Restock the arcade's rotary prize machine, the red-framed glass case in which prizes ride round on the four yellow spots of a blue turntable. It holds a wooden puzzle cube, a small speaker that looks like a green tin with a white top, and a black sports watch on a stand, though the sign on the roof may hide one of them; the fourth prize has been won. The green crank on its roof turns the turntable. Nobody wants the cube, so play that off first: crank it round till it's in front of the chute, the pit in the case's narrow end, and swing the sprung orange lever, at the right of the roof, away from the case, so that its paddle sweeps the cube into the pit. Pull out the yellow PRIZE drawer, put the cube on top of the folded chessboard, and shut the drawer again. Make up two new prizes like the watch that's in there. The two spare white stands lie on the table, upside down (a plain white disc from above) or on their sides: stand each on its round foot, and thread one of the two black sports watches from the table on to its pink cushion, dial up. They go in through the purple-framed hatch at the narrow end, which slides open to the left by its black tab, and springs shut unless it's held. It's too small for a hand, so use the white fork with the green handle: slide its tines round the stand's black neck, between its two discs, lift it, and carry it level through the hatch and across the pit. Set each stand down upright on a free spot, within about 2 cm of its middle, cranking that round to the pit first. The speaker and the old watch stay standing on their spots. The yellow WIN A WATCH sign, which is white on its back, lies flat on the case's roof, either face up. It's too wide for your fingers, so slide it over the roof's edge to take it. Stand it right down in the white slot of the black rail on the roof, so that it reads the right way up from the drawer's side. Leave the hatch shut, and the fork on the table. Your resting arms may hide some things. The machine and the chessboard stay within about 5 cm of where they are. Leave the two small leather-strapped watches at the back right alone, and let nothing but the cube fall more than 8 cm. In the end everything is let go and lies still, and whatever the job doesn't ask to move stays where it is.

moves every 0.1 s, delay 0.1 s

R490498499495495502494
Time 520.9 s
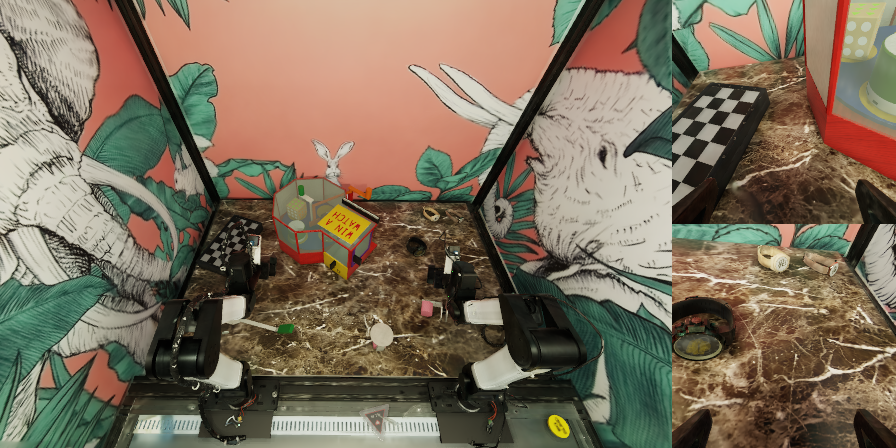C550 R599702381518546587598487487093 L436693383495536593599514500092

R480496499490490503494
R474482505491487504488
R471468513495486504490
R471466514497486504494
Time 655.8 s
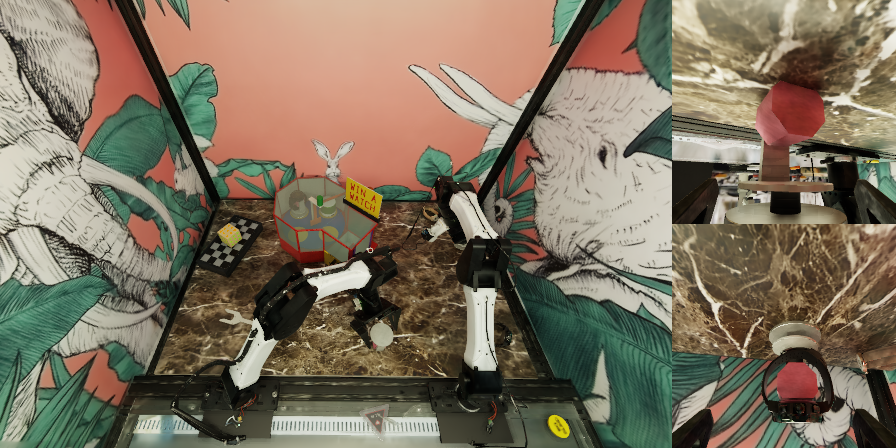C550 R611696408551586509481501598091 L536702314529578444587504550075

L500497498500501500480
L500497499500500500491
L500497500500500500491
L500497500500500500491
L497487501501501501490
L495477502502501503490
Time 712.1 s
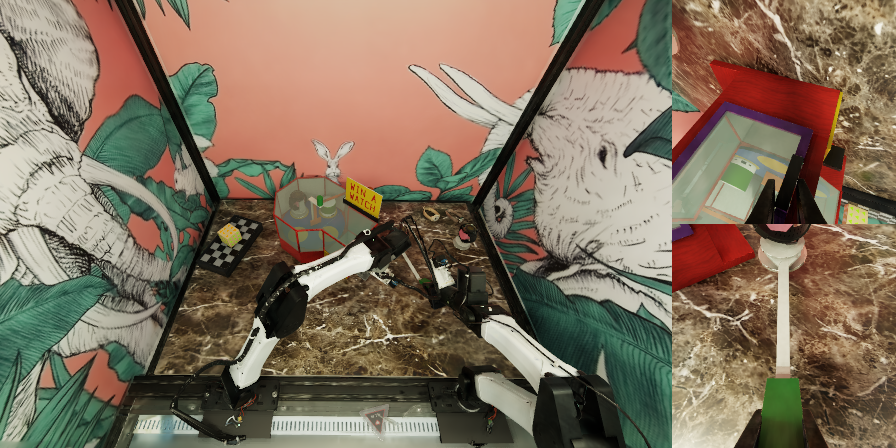C550 R575698357469566569592504538024 L516686370489582557439540431014

R489492461504475503490 L500506501
R489492461504473503490 L500506500
R489492462504471503490 L500506500
R487490467505470503490 L499506500
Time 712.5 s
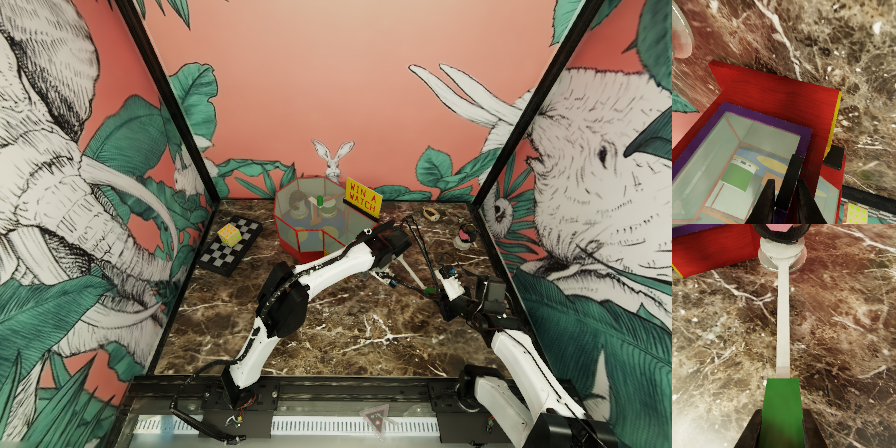C550 R577695349459564566586501552024 L516686370489582556439539431014

R484487479505470504490 L499505500
R484481490506472505490 L499505500
R482481498506477506490 L495505494500500500500
R480483501506482506490 L490505488500500499500
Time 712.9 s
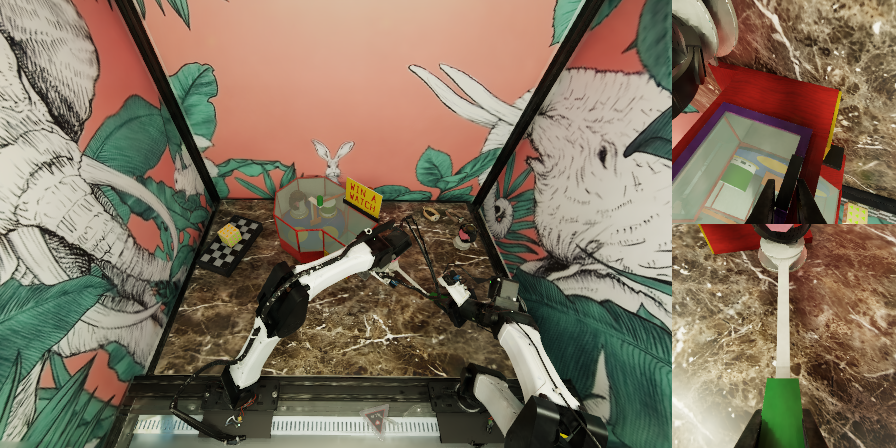C550 R577694347449565557574499567024 L516686370488582556439539431014

R476486501505487507490 L483505480
R473488501504490508490 L478505475
R471489501503491509490 L474505471497499502500
R472491501501493509490 L473505469496499502500
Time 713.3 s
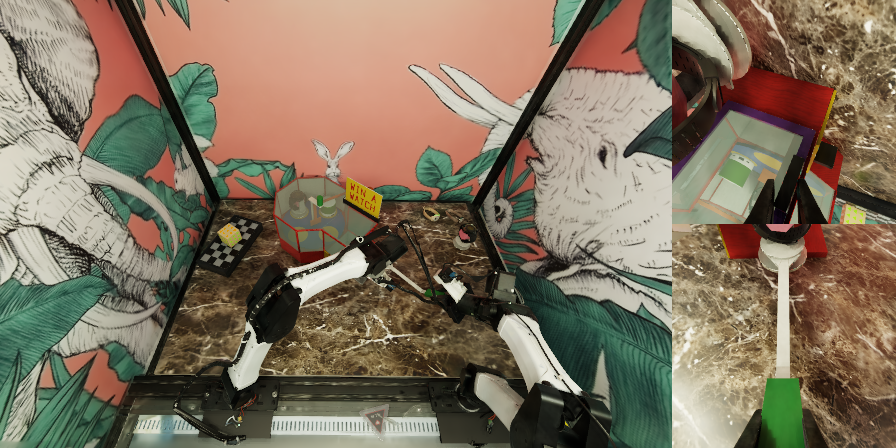C550 R571692349444563554567497574024 L512687366492580560440543433015

R479493499500495508490 L471505467496499503500
R486495497499496507490 L471505467496498503500
R491495496499498506490 L475505473495498503500
R493496496499498506490 L477505475495498504500
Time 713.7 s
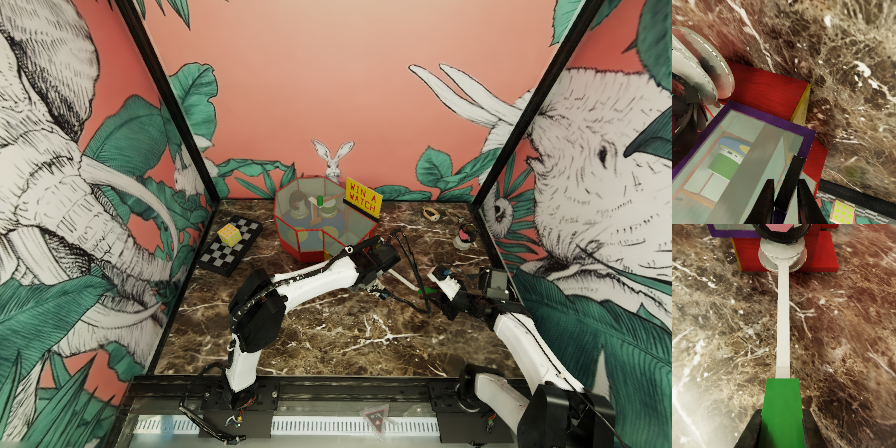C550 R568691350442562553566498575024 L507687360492580560440544433015

R492495496500497506490 L478505476495499504500
R492495495500497505490 L477505475495499504500
R492495495500497505490 L479505478495499504500
R493496495500497505490 L481505479495499504500
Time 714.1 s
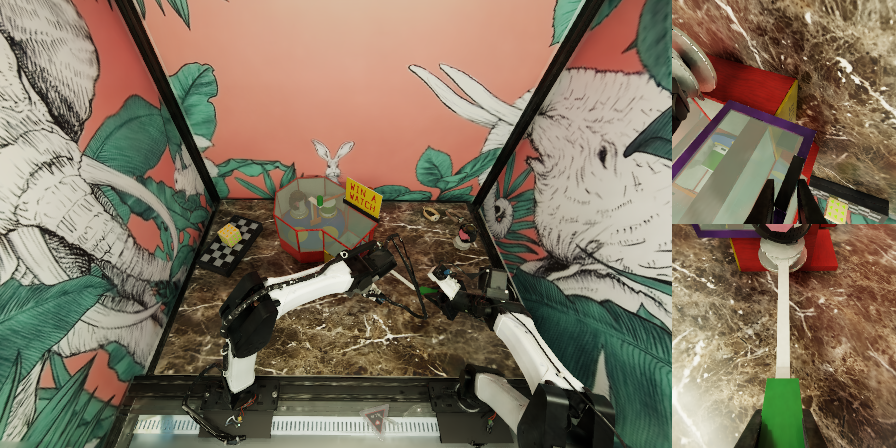C550 R568691350441561553567499575024 L505687357492580560440544433015

R493496496500497504490 L481505480495499504500
R495497496500497503490 L481505479495499504500
R497499497 L480505479495499504500
R498500497 L480505479495499504500
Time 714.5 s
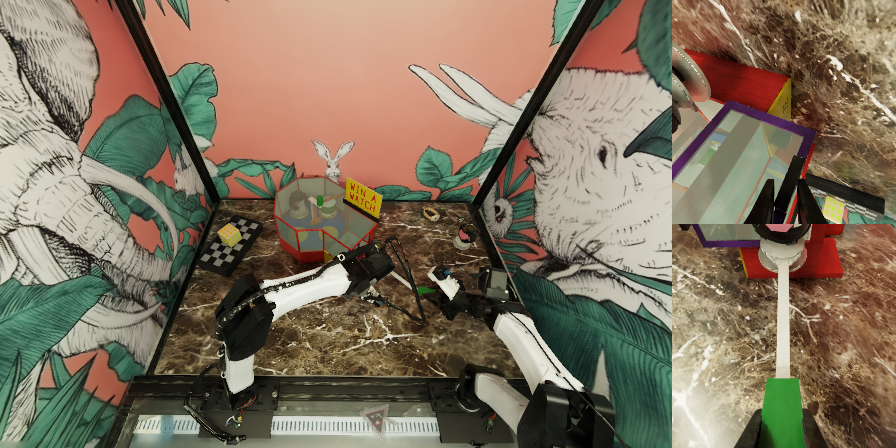C550 R566690349438559551565502576024 L503687355492580560440544433015

R500500498 L481505480495499504500
L482505482495499504500
L484505484495499504500
L485505484495499504500
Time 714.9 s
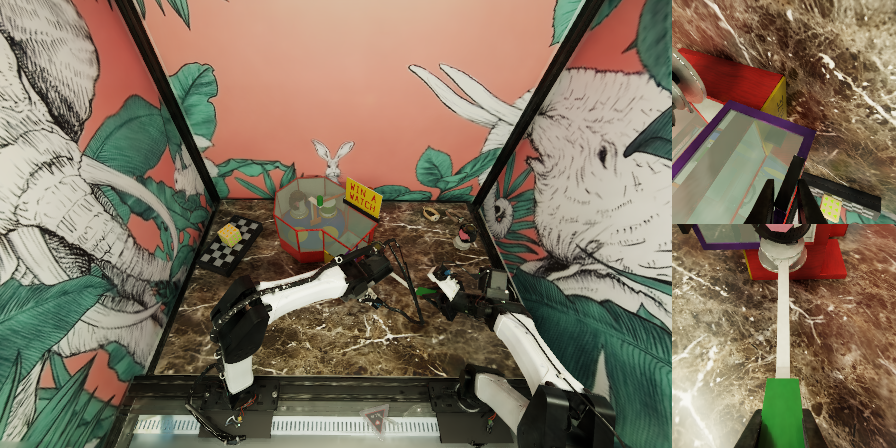C550 R566690348437559551564502577024 L503687354492580560440544433015

L485505485495499504500
L485505485495499504500
L485505485495499504500
L485505485495499504500
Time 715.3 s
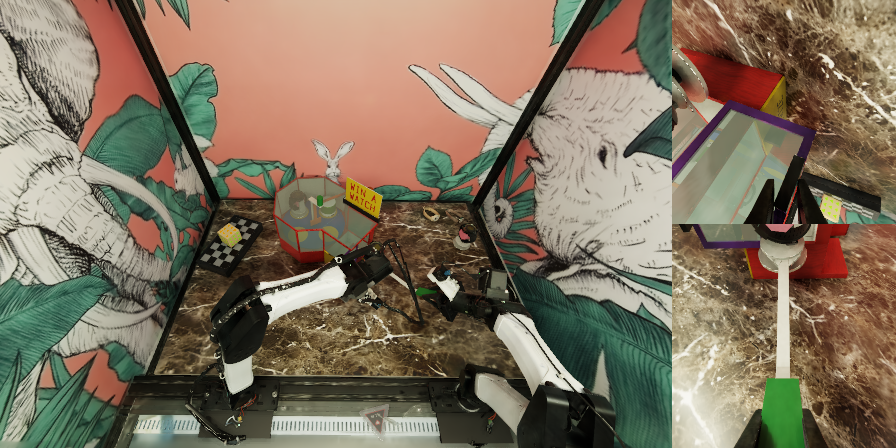C550 R566690348437559551564502577024 L503687354492580560440544433015

L485505485495499504500
L485505485495499504500
L485505485495499504500
L485505485495499504500
L485505485495499504500
L485505485495499504500
R500500500 L500500500500500500500
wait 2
L498500497
L497500496
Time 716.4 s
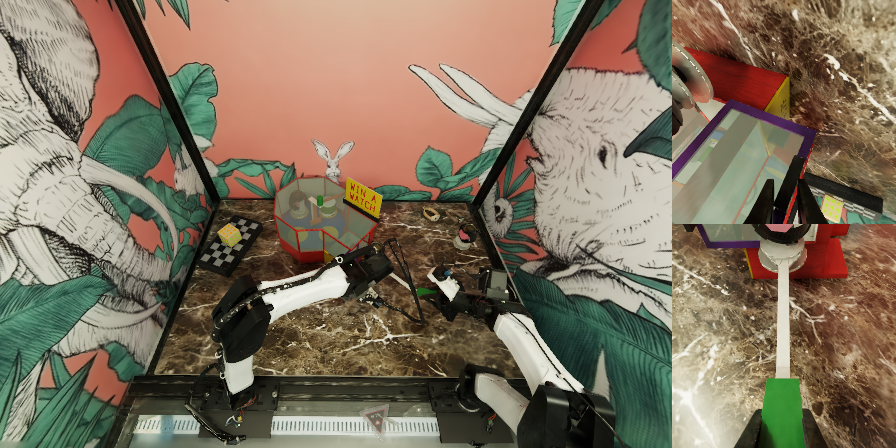C550 R566690348437559551564502577024 L503687355492579561440545433015

L497500496
L492502491497500502500
L488503486495500503500
L484504483494500504500
L481504481493500505500
L480504479493499505500
L479504478493499505500
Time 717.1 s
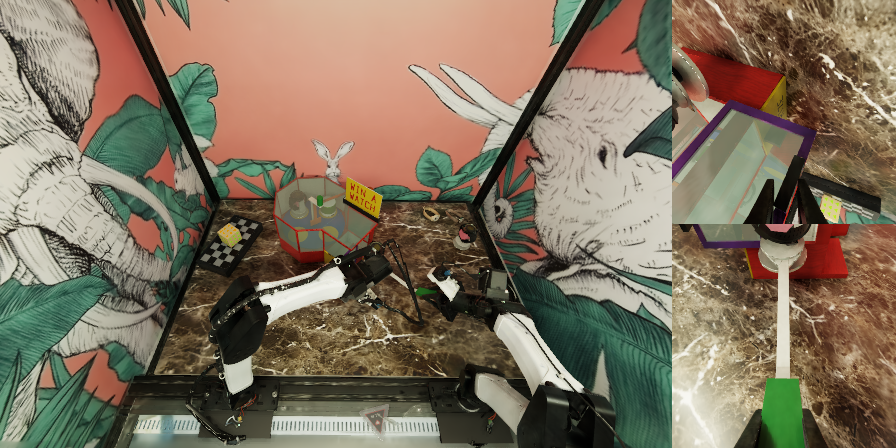C550 R566690348437559551564502577024 L502687354492580560440544433015

L478504477494499505500
L478505477494500505500
L478505477494500505500
L479505478494500505500
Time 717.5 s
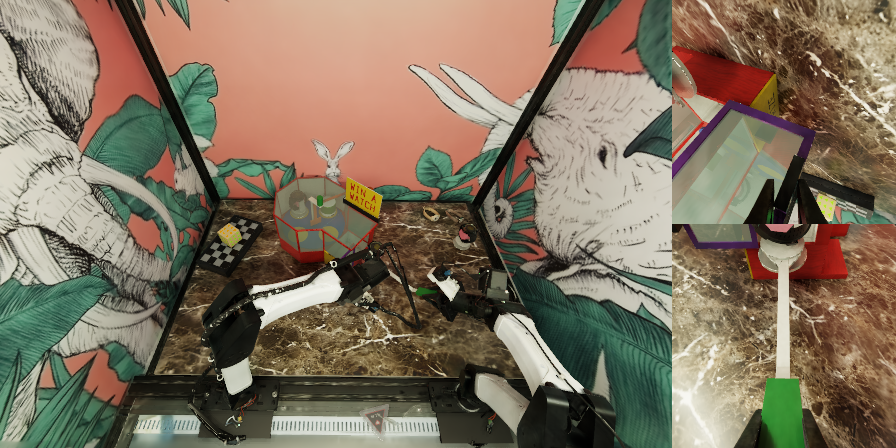C550 R566690348437559551564502577024 L499687351493580560441545433015

L481504481494500506500
L482504482494500506500
L482505482493500507500
L482505482493500507500
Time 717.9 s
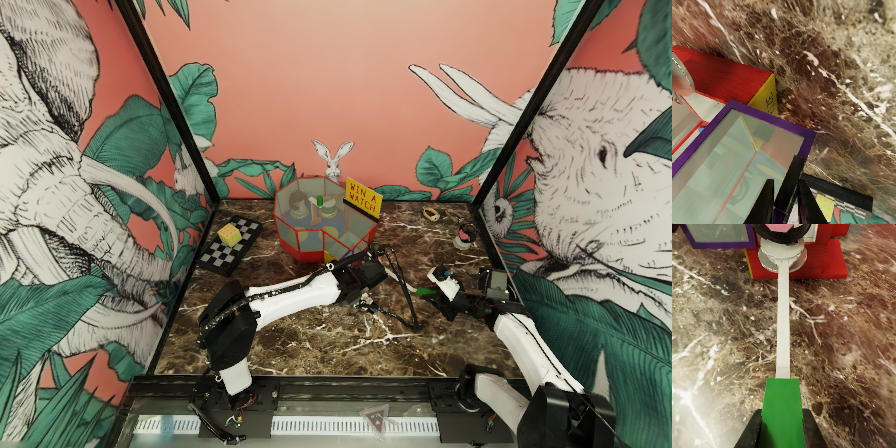C550 R566690348437559551564502577024 L499687351493580560441545433015

L482504482493500507500
L484504484493500507500
L486504486493500507500
L486504487493500507500
L488504489493500507500
L490504491494500507500
L491504492494500507500
L491504492494500506500
L491504492494500505500
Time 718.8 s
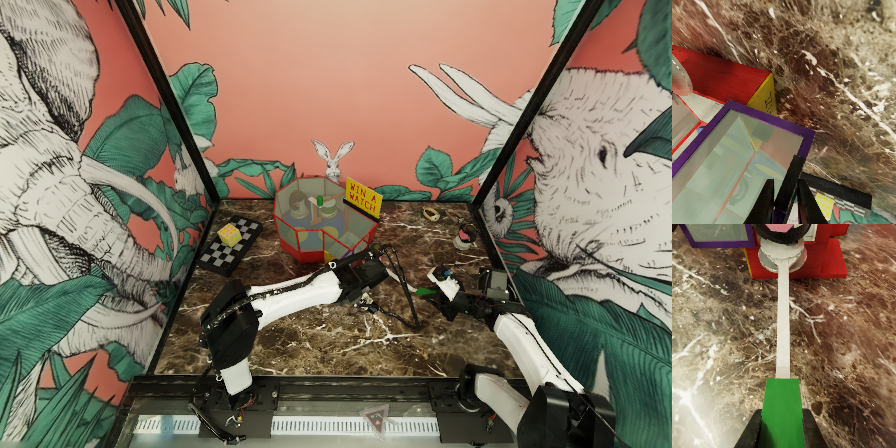C550 R566690348437559551564502577024 L499687351492580559441544432015

L490504492495500505500
L491504492495500505500
L490504492495500505500
L491504492495500505500
L491504492495500504500
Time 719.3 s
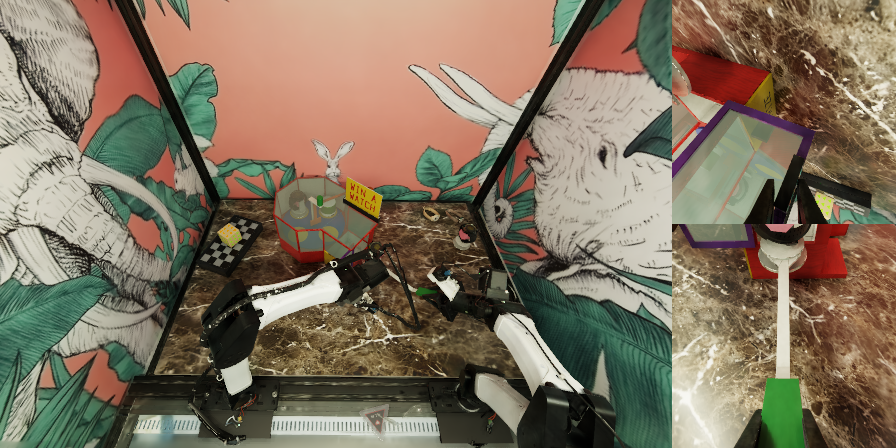C550 R566690348437559551564502577024 L499687351491580559440543432015

L491504492495500504500
L491504492496500504500
L491504492496500504500
L491504492496500504500
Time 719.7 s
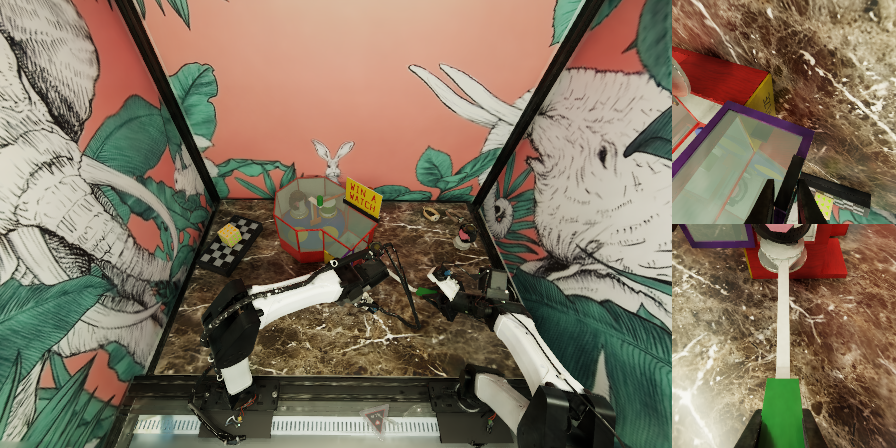C550 R566690348438559551564502577024 L499687351491581558441543432015

L491504492496500504500
L491504492496500504500
R499500503 L491504492496500504500
R497499507501502500490 L491504492496500504500
R495499508 L491504492496500504500
R494499509 L491504492496500504500
R493500509 L491504492496500504500
R493501509 L491504492496500504500
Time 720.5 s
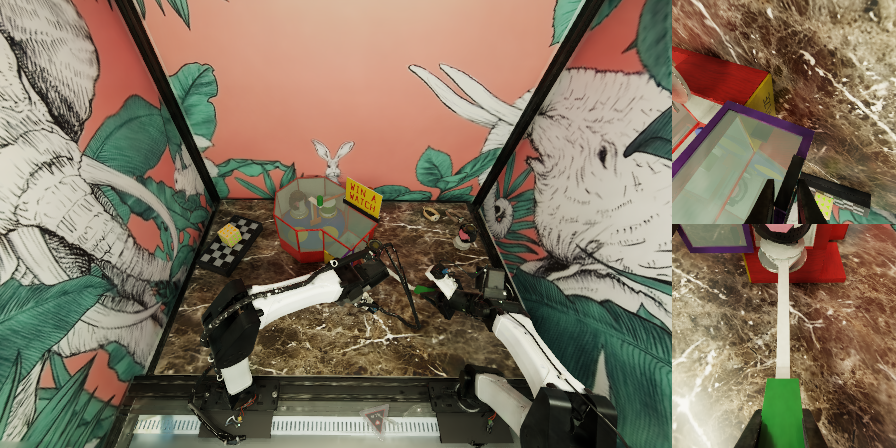C550 R564689350438559552565501576024 L499687351491581558441543432014

R492501510 L491504492496500504500
R492501511 L491504492496500504500
R492500512 L491504492496500504500
R492498514502503499490 L491504492496500504500
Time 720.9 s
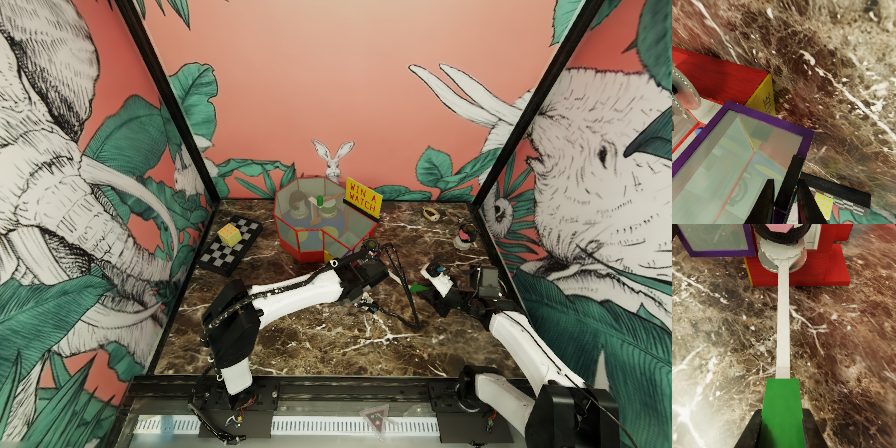C550 R560690351437559550564503577024 L499687351491581558441543432014

R491496517503503499490 L491504492496500504500
R489495520503503500490 L491504492496500504500
R488495522503503500490 L491504492496500504500
R487493523504503500490 L491504492496500504500
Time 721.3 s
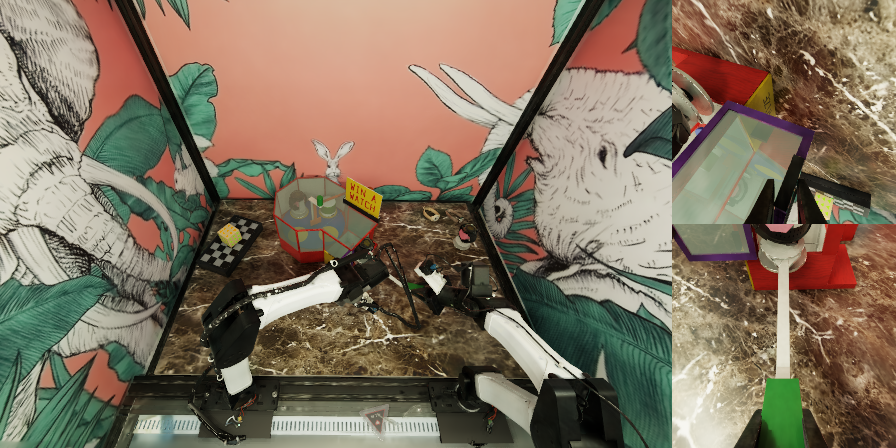C550 R557692353437560549564504576024 L499687351491581558441543432014

R487491524505502499490 L491504492496500504500
R487489526505502499490 L491504492496500504500
R486489526505502500490 L491504492496500504500
R485490525505502500490 L491504492496500504500
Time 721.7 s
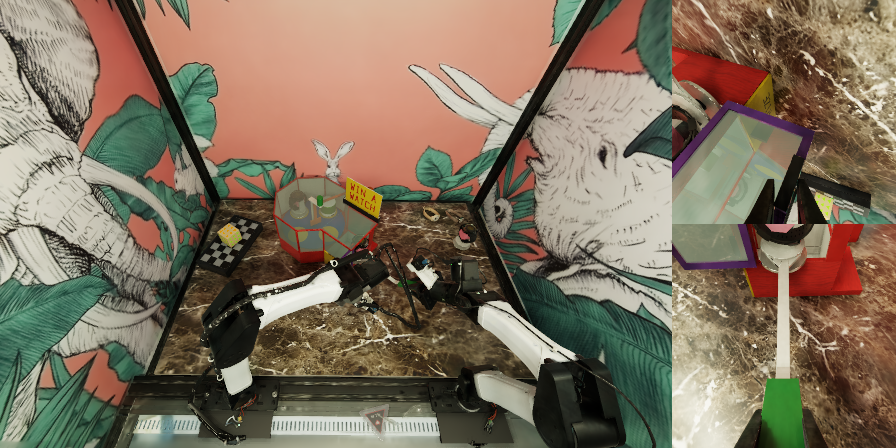C550 R552691357437561549564505577024 L499687351491581558441543432014

R486491523506502500490 L491504492496500504500
R488491523506502500490 L491504492496500504500
R491491521506502500490 L491504492496500504500
R493490521506502500490 L491504492496500504500
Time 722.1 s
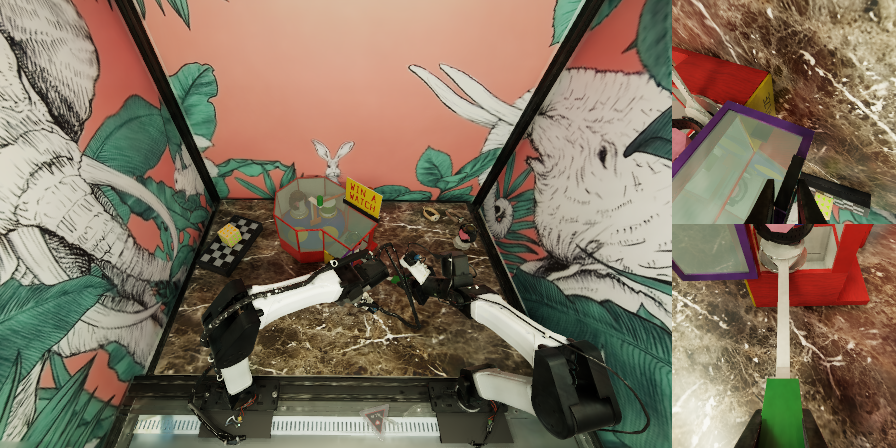C550 R548692360437561548564506577024 L499687351491581558441543432014

R494490521506502500490 L491504492496500504500
R494491520506502499490 L491504492496500504500
R493493519506502499490 L491504492496500504500
R493494518506502499490 L491504492496500504500
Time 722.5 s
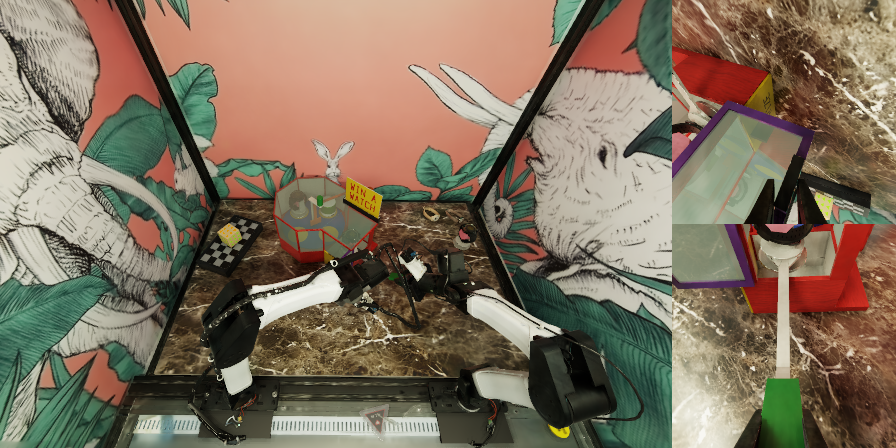C550 R546692362437561548564505577024 L499687351491581558441543432014

R495494517506502500490 L491504492496500504500
R497492516506502500490 L491504492496500504500
R498490516506502500490 L491504492496500504500
R499490515507501500490 L491504492496500504500
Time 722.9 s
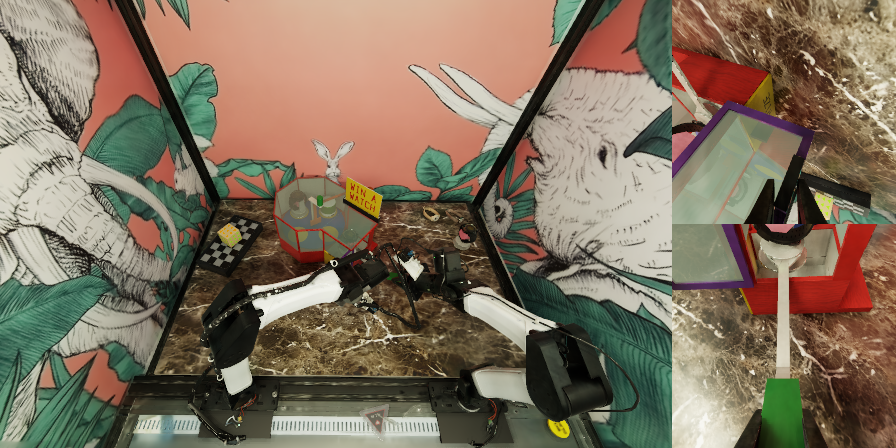C550 R545693363437561548564506577024 L499687351491581558441543432014

R499490514506501499490 L491504492496500504500
R499492513506501499490 L491504492496500504500
R499492511505501499490 L491504492496500504500
R499495508504501500490 L491504492496500504500
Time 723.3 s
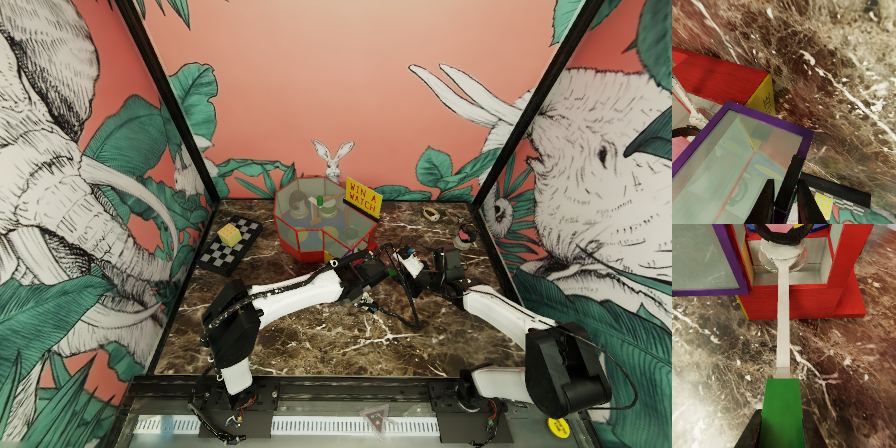C550 R545691366438560550565503576024 L499687351491581558441543432014

R499497503 L491504492496500504500
L491504492496500504500
L491504492496500504500
L491504492496500504500
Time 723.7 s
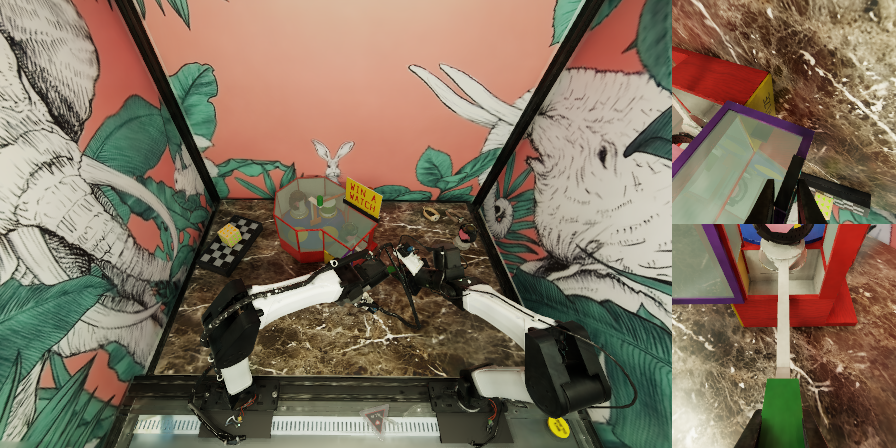C550 R545690367438559552565501576024 L499687351491581558441543432014

L491504492496500504500
L491504492496500504500
L491504492496500504500
L491504492496500504500
R498501501 L491504492496500504500
R497500503 L491504492496500504500
R495499505499501499490 L491504492496500504500
R494497507 L491504492496500504500
R494495508 L491504492496500504500
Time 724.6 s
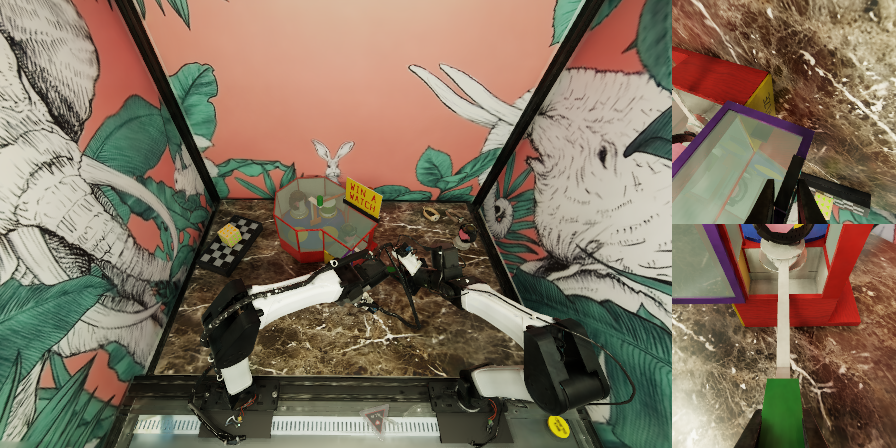C550 R543690368438560551565502576024 L499687351491581558441543432014

R494496508 L491504492496500504500
R495498507 L491504492496500504500
R494498507 L491504492496500504500
R496498505 L491504492496500504500
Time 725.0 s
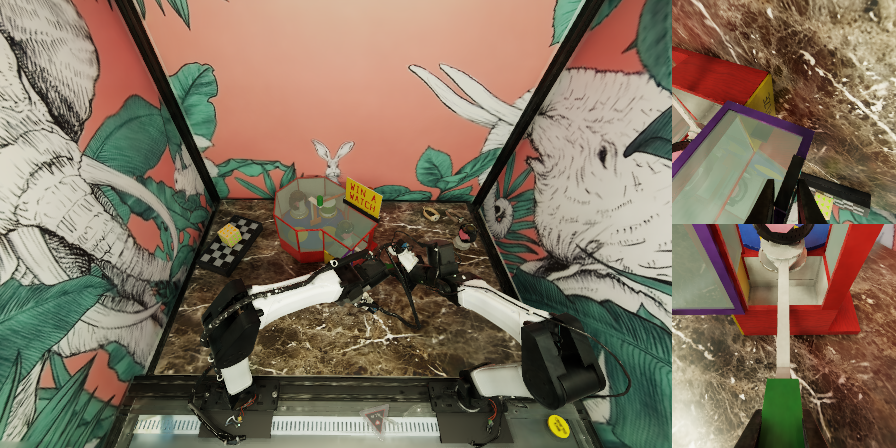C550 R541689369438560551565502576024 L499687351491581558441543432014

R498498504 L491504492496500504500
R500498503 L491504492496500504500
R501499502 L491504492496500504500
L491504492496500504500
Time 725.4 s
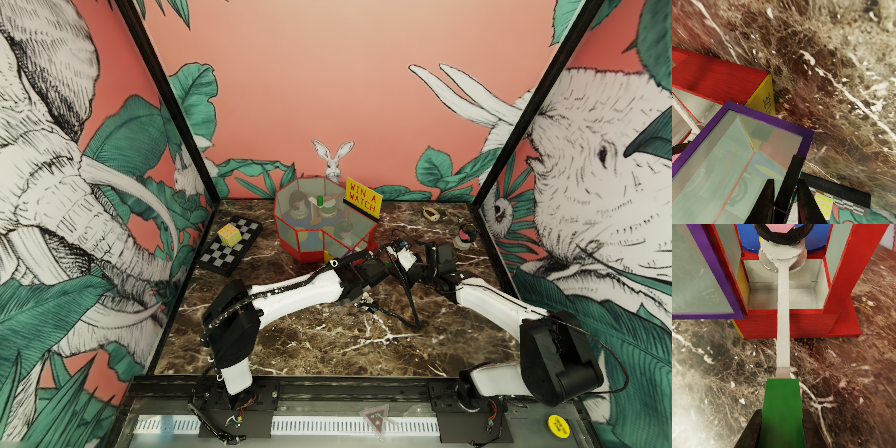C550 R540689370439560552565501576024 L499687351491581558441543432014

L491504492496500504500
L491504492496500504500
L491504492496500504500
L491504492496500504500
L491504492496500504500
L491504492496500504500
L491504492496500504500
L491504492496500504500
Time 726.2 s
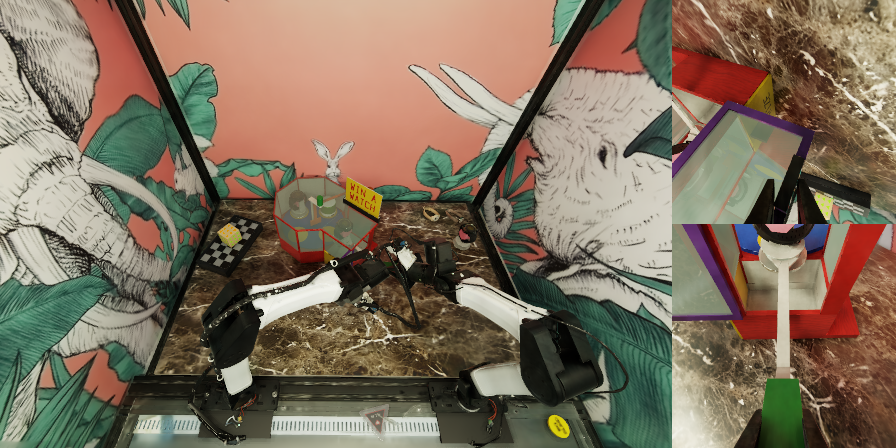C550 R540689370439560552565502576024 L499687351491581558441543432014

L491504492496500504500
L491504492496500504500
R496500504499500499490 L491504492496500504500
R492500508498501499490 L491504492496500504500
R488499511498501498490 L491504492496500504500
R486499511 L491504492496500504500
R486499510498500498490 L491504492496500504500
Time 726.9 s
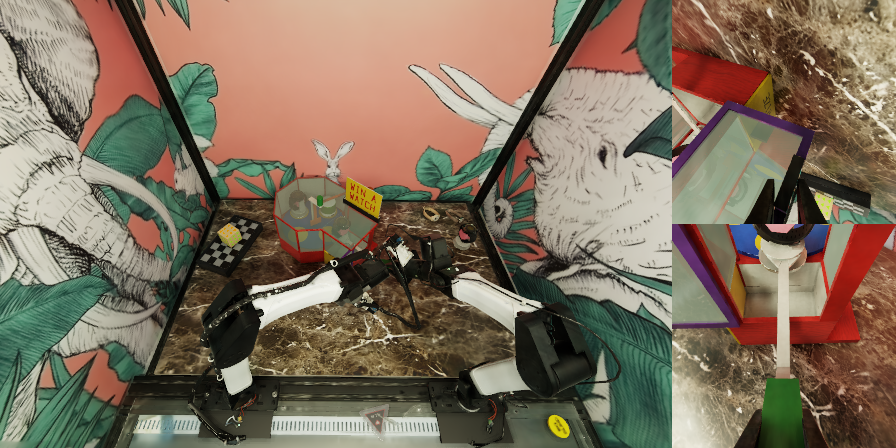C550 R536688374440562551565502576024 L499687351491581558441543432014

R486499510498501498490 L491504492496500504500
R487499510498501498490 L491504492496500504500
R488500509498501498490 L491504492496500504500
R491501507 L491504492496500504500
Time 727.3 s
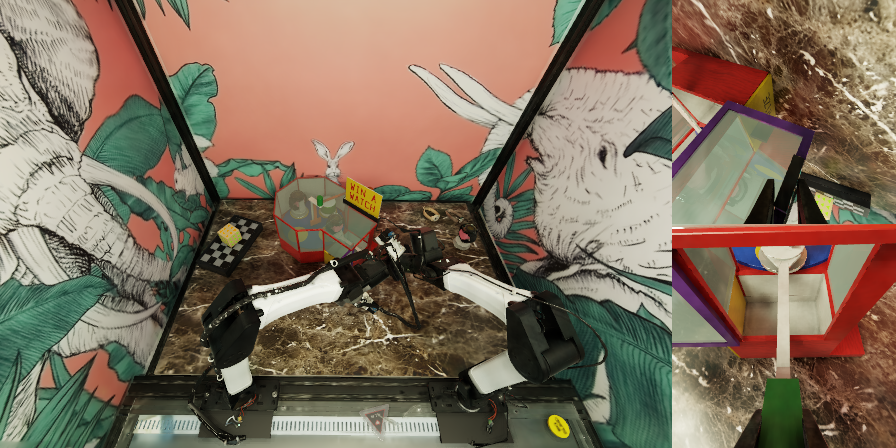C550 R532688377440563550565502576024 L499687351491581558441543432014

R493502505498501498490 L491504492496500504500
R494502504 L491504492496500504500
R494502504498500498490 L491504492496500504500
R494504504498500497490 L491504492496500504500
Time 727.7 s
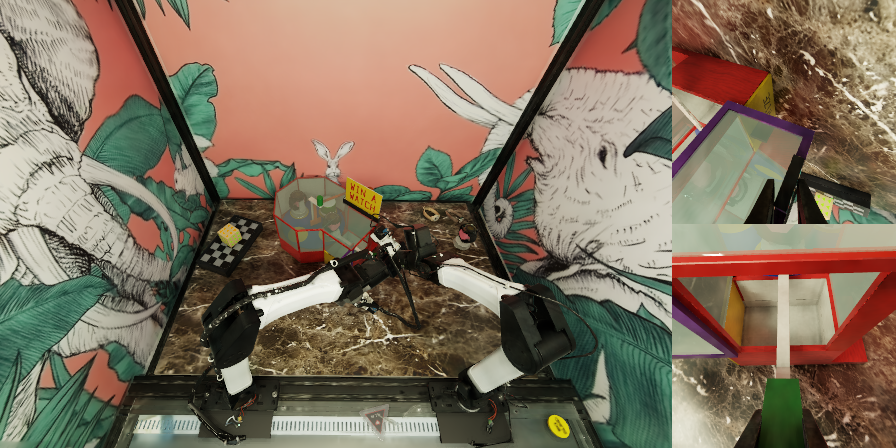C550 R530688379442565549566502576024 L499687351491581558441543432014

R495505503498500497490 L491504492496500504500
R497505501 L491504492496500504500
R499505499 L491504492496500504500
R500506498 L491504492496500504500
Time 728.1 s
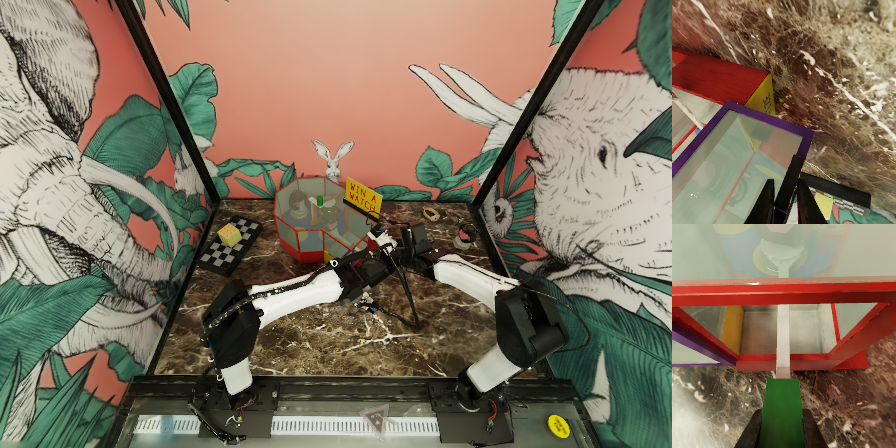C550 R529688381442566548565502576024 L499687351491581558441543432014

R500506497 L491504492496500504500
R501505497 L491504492496500504500
R501505497 L491504492496500504500
R501505498 L491504492496500504500
R501505498 L491504492496500504500
R501505498 L491504492496500504500
R501505498 L491504492496500504500
R501505498 L491504492496500504500
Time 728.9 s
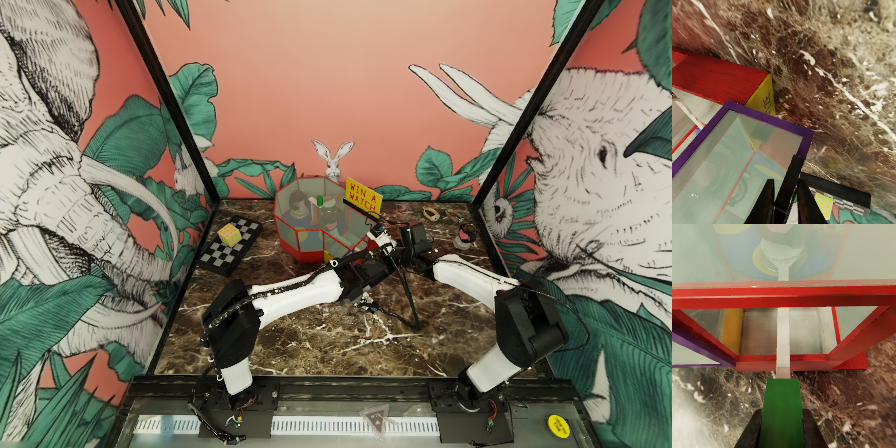C550 R528689381443566548565501576024 L499687351491581558441543432014

R501505498 L491504492496500504500
R502504498 L491504492496500504500
R502503498 L491504492496500504500
R502502498 L491504492496500504500
R501502498 L491504492496500504500
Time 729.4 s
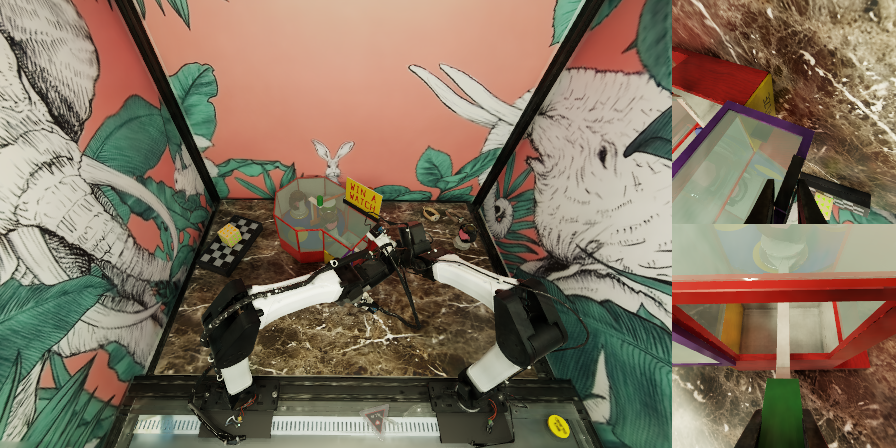C550 R528689380443567548565502576024 L499687351491581558441543432014

R501502499 L491504492496500504500
L491504492496500504500
L491504492496500504500
L491504492496500504500
R501500498 L491504492496500504500
R502499497499499499490 L491504492496500504500
R505499494 L491504492496500504500
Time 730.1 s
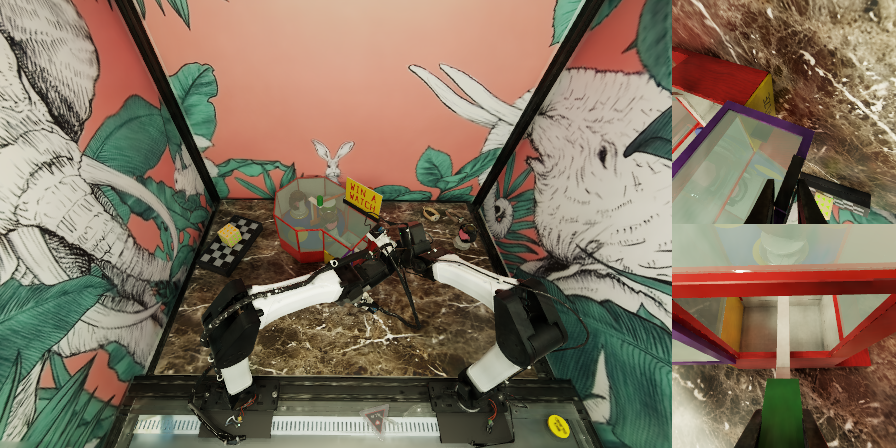C550 R529689380443567547565502576024 L499687351491581558441543432014

R508499493 L491504492496500504500
R510499491 L491504492496500504500
R510499488 L491504492496500504500
R511500486 L491504492496500504500
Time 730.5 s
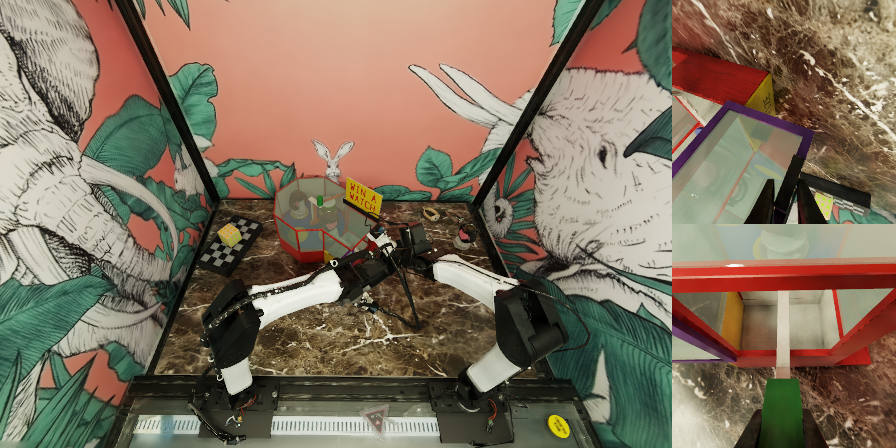C550 R530689379443567548566502576024 L499687351491581558441543432014

R511500486 L491504492496500504500
R510500487 L491504492496500504500
R508500489 L491504492496500504500
R505500490 L491504492496500504500
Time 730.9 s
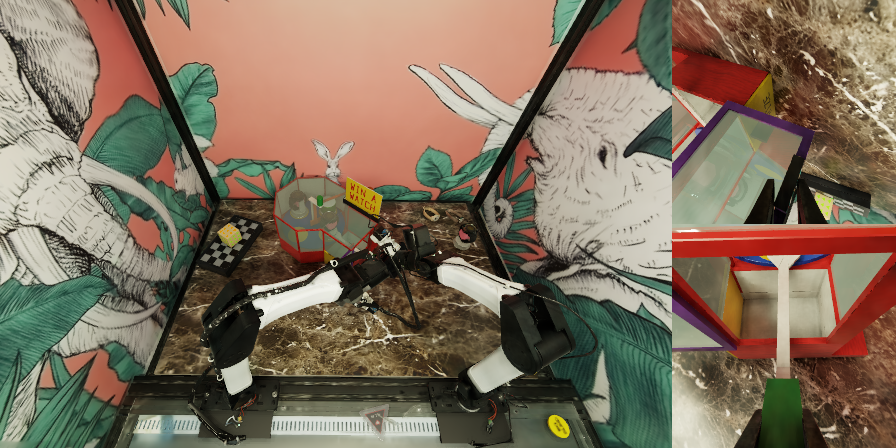C550 R532689378444568548566502575024 L499687351491581558441543432014

R504500491 L491504492496500504500
R503500492 L491504492496500504500
R503500492 L491504492496500504500
R503500492 L491504492496500504500
R502500493 L491504492496500504500
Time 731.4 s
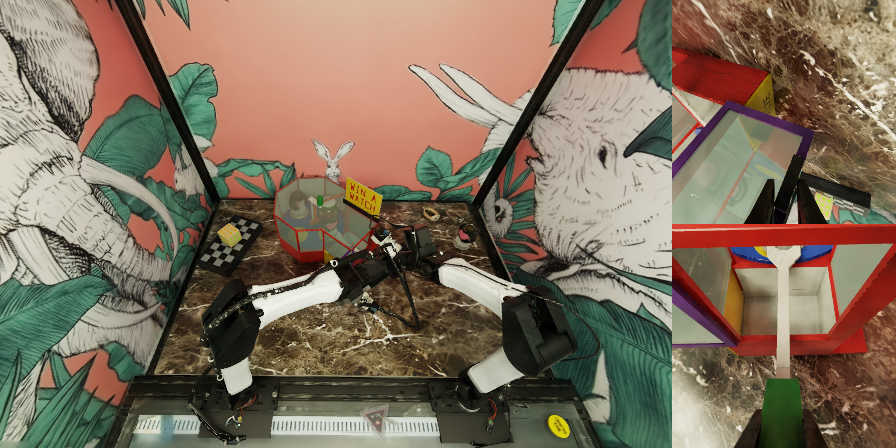C550 R533689376444568547565502576024 L499687351491581558441543432014

R501500496 L491504492496500504500
R500500498 L491504492496500504500
L491504492496500504500
L491504492496500504500
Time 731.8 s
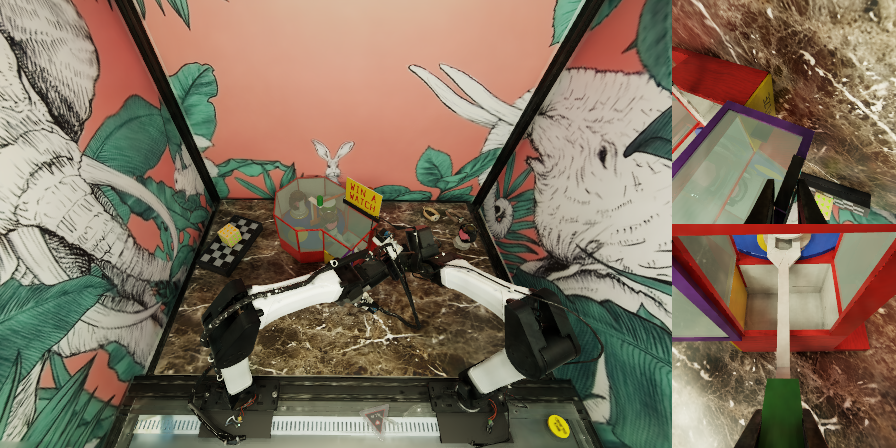C550 R533689376443568547565502576024 L499687351491581558441543432014

L491504492496500504500
L491504492496500504500
R504501496 L491504492496500504500
R508501492 L491504492496500504500
R512500489 L491504492496500504500
R514500489 L491504492496500504500
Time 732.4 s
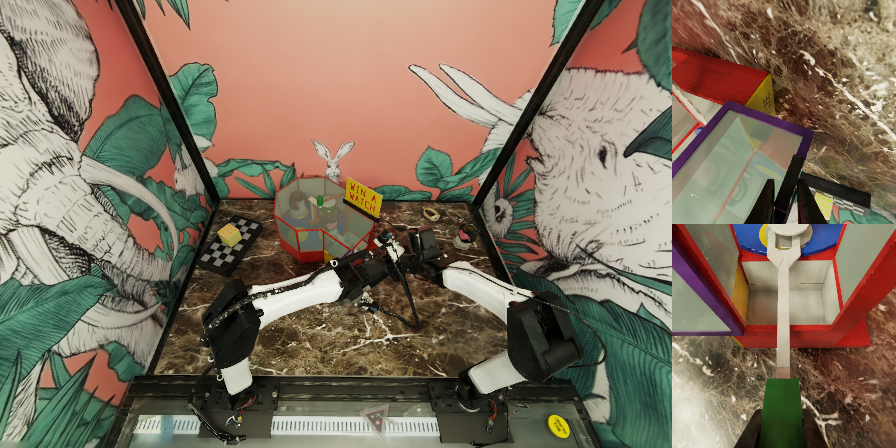C550 R535689373443568546564502576024 L499687351491581558441543432014

R514500489 L491504492496500504500
R513500489 L491504492496500504500
R514500487500499500490 L491504492496500504500
R516500484 L491504492496500504500
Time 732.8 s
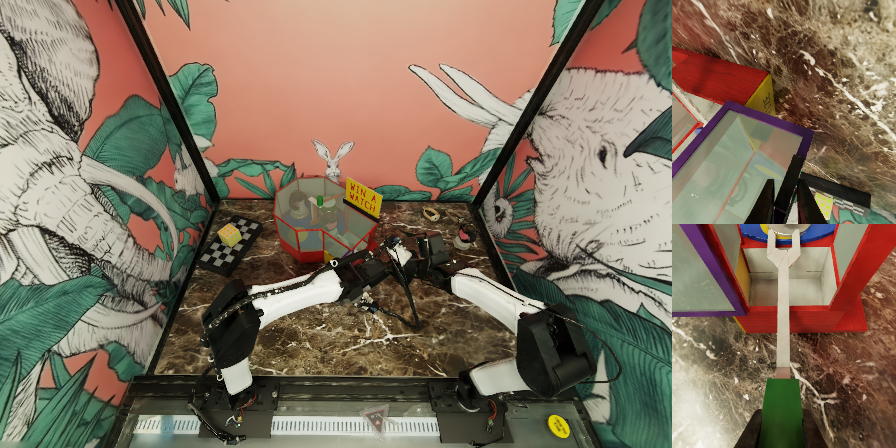C550 R540689368443568546565503576024 L499687351491581558441543432014

R521499481500498501490 L491504492496500504500
R523496479 L491504492496500504500
R524495476501497502490 L491504492496500504500
R523496474500497502490 L491504492496500504500
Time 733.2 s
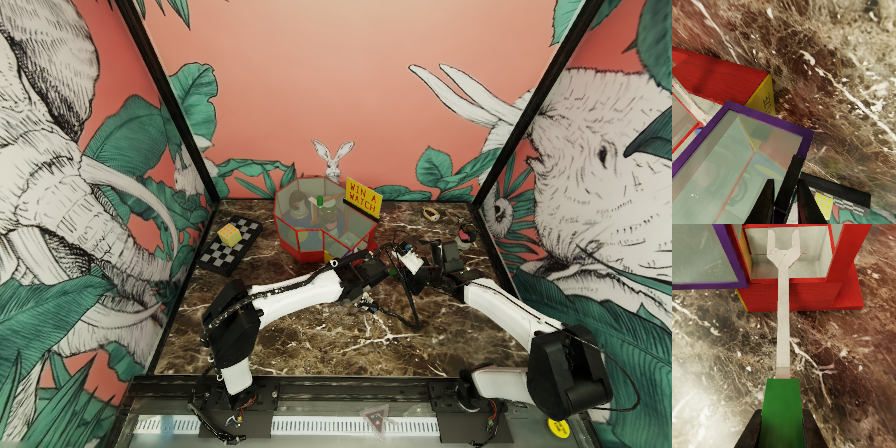C550 R548689362443568546565503576024 L499687351491581558441543432014

R524498471499496502490 L491504492496500504500
R525499469499495501490 L491504492496500504500
R526498468499495501490 L491504492496500504500
R525498467500494501490 L491504492496500504500
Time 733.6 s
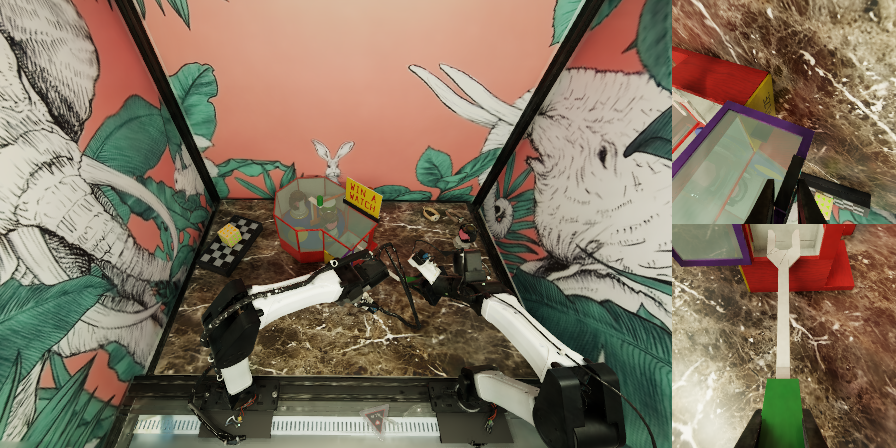C550 R558687354442566547565503576024 L499687351491581558441543432014

R527497475501496501490 L497504500496501505500
R529498483502497500490 L504504507496501505500
R531502497501502500490 L510504515496501505500
R531506507499506500490 L515504521498501503500
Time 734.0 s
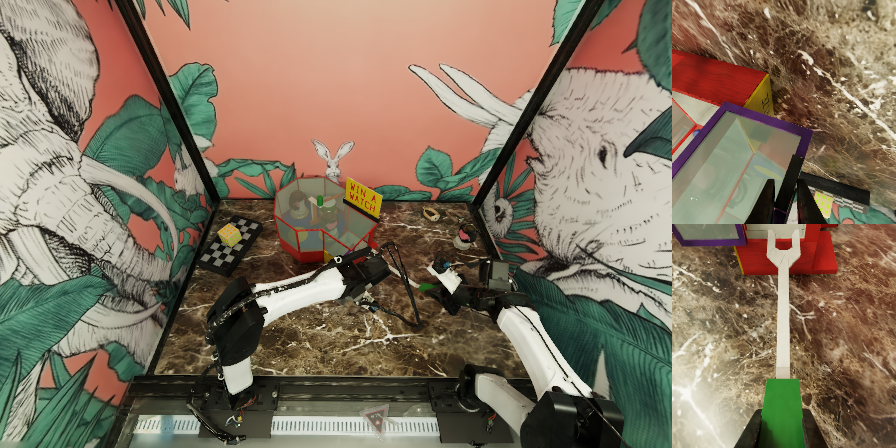C550 R571686350445566551568499573024 L501687352488582556440539430014

R520505509499504501490 L512504517
R516506507499510502490 L514503519
R514505504501515502490 L516503522
R517508503501522502490 L522503528
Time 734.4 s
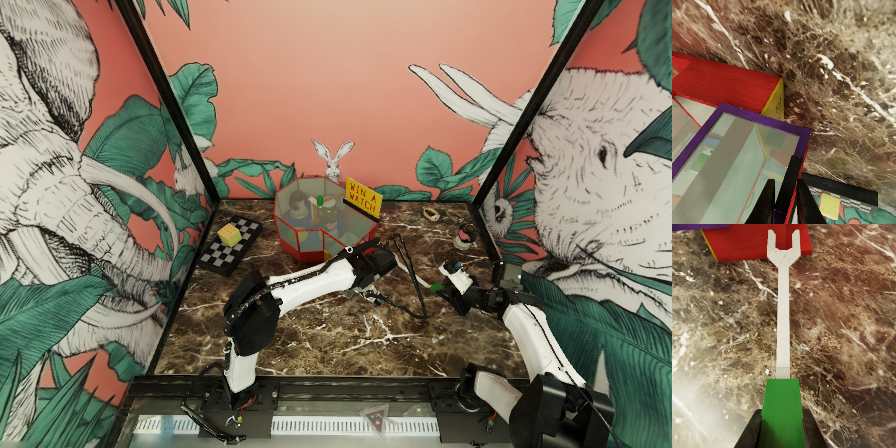C550 R577689351450566556574500567024 L505687357487583554439537430014

R521511503500527501490 L524503531
R526511506500530500490 L522503529
R528511507500531500490 L520503526
R529510507500532500490 L516502521
